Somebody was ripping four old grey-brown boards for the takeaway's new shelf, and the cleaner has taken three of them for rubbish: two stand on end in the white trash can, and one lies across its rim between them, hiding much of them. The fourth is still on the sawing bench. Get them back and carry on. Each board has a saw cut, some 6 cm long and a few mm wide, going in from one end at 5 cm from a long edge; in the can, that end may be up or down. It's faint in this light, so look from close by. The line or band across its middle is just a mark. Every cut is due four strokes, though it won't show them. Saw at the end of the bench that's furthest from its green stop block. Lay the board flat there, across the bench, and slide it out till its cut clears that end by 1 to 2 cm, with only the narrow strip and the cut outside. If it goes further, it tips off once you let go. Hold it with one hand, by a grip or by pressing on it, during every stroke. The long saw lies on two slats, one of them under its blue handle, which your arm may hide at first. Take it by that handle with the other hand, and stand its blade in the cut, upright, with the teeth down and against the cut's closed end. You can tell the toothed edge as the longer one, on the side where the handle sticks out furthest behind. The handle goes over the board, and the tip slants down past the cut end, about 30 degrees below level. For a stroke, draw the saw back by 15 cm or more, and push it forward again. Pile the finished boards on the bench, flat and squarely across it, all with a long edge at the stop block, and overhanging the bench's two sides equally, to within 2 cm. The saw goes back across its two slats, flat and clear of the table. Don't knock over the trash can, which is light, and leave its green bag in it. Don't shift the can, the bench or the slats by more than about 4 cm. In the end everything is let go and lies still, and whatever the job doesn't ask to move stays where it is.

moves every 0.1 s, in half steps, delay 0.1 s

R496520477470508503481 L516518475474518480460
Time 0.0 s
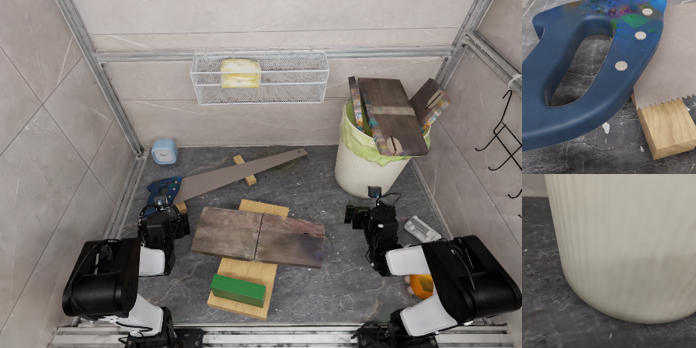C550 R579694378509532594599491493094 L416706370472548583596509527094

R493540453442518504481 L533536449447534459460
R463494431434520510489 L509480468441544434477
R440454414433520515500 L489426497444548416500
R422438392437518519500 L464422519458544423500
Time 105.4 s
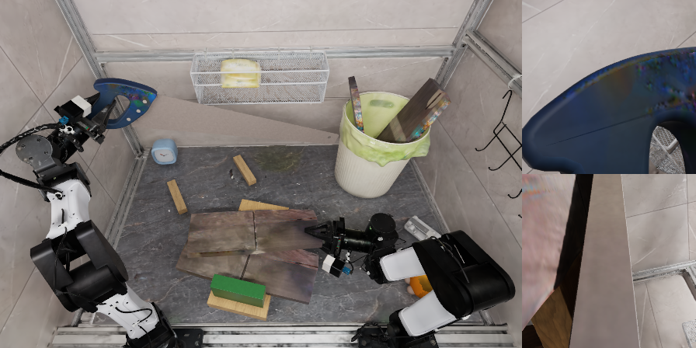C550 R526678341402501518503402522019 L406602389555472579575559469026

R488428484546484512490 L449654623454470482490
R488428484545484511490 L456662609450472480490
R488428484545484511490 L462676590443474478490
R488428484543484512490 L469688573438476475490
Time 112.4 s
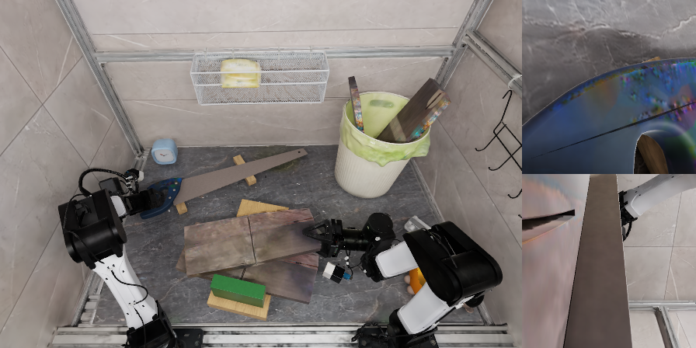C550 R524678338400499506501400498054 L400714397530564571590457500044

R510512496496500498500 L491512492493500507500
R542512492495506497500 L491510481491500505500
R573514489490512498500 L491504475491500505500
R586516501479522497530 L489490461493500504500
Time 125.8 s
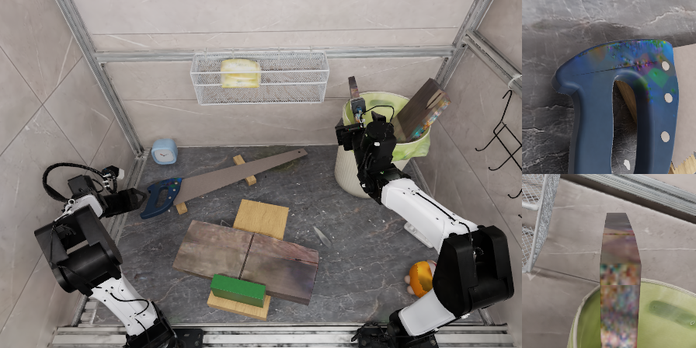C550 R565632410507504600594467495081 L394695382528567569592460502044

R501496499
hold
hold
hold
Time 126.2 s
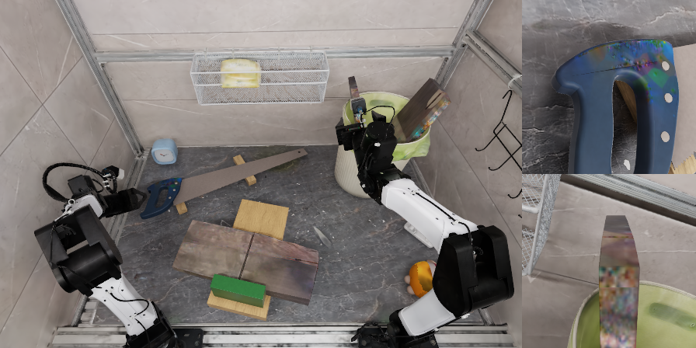C550 R565632410507503600594467495081 L394695382528567569592460502044

hold
R505498517499502501500
R508496536
R508494560497502503500
R504496574
R500502569
R500504559497500503500
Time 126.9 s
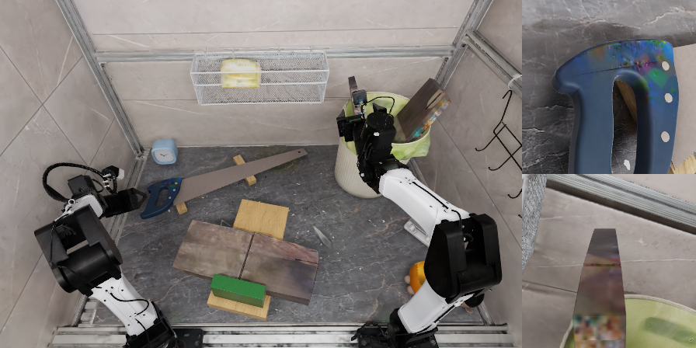C550 R567630418508502600594467493081 L394695382528567569592460502044

R498504540
R496502522
R497502511
R497500508
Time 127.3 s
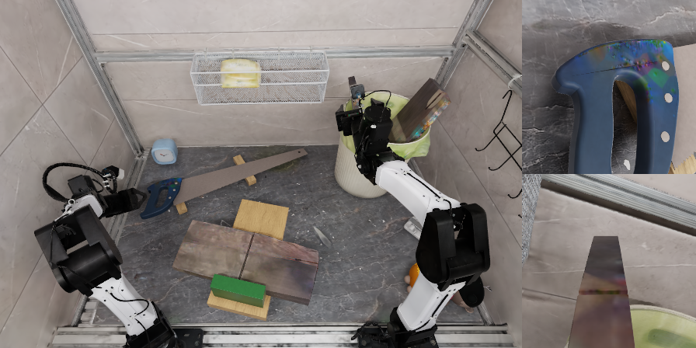C550 R567630423509502600594467493081 L394695382528567569592460502044

R497500508
R497500508
R497502508
R498508507
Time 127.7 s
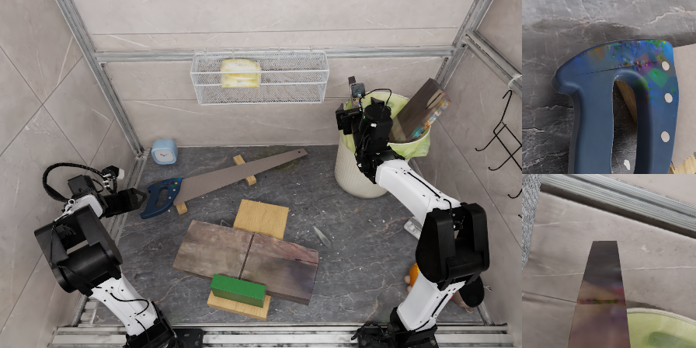C550 R567629424508502600595468493081 L394695382528567569592460502044

R498508504
R499506501
hold
R500496500
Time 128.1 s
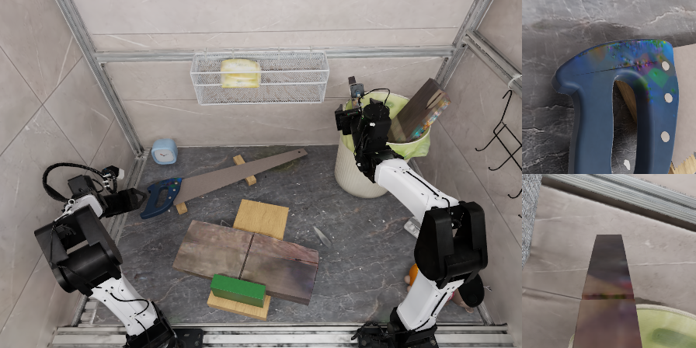C550 R567631424508504600595468493081 L394695382528567569592460502044

hold
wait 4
R500498500500500500460
R500498500500500500460
R500498500500500500460
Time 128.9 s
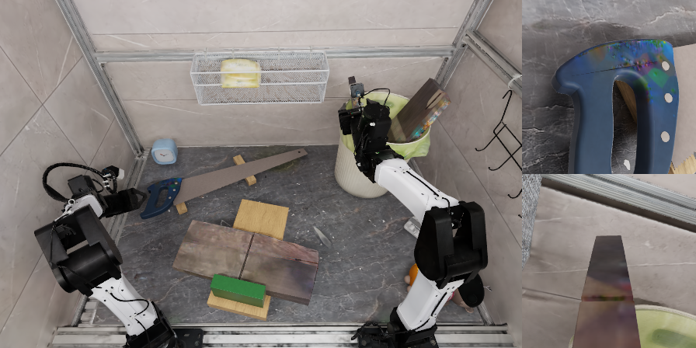C550 R567631424508504600595468493052 L394695382528567569592460502044

R500500500500500500460
R500502500500500500468
R497502500499500501481
R497502500500500503481
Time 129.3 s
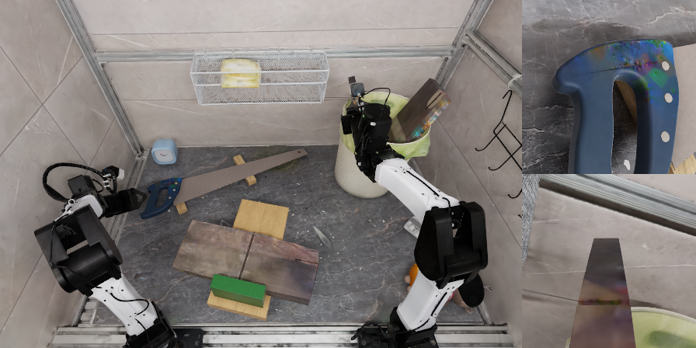C550 R567630424509503600594467493019 L394695382528567569592460502044

R499502499500500503481
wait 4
R507484493504498507490
R515466487508496512490
R522444480512496516490
R528426472517494519490
R530408465520494520490
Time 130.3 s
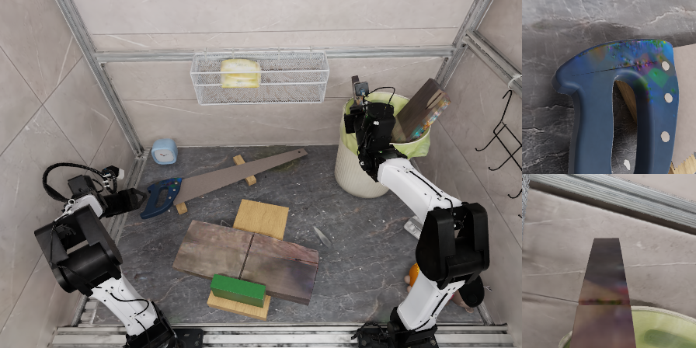C550 R570629424509503600595471492019 L394695382528567569592460502044

R526392458524494518490
R524370449529494517490
R522348443532492515490
R524322433539492514490
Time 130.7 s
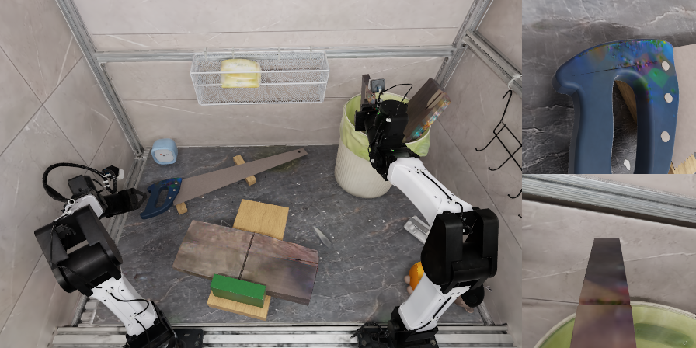C550 R576627422510505599598480492019 L394695382528567569592460502044

R523294426546492512490
R529268418555496510490
R532242410563498511490
R533230393572498508490
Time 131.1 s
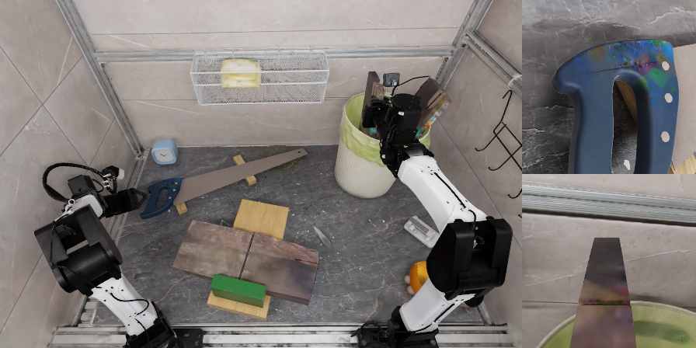C550 R579621419507507600599489494019 L394695382528567569592460502044

R532226380576498507490
R536234369578498503490
R535240362578500500490
R532246356577500499490
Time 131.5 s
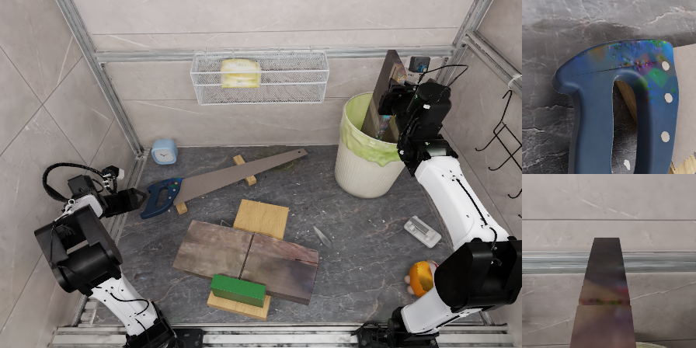C550 R585603411507494600600497493019 L394695382528567569592460502044

R527246350578502497490
R519242344580502493490
R512240336580502490490
R508240329581502489490
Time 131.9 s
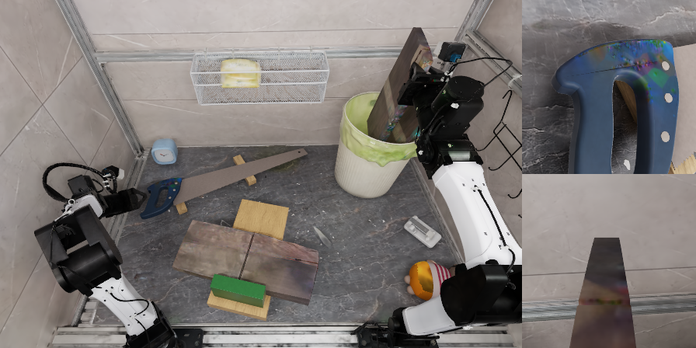C550 R589586401508481598600501492019 L394695382528567569592460502044

R506244323581502489490
R504270333576504489490
R503294344569504490490
R500332365560504489490
